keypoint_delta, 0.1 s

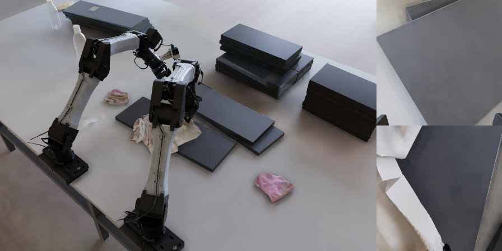R -1 857 976, 2 100 5, 56 -5 83, 9. L -86 849 1247, 60 80 -1, 27 -22 -94, 95. Camera 937, 0 67 74, 100 0 0

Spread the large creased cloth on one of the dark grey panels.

R518500517508500512497500497 L500500500500500500501500500
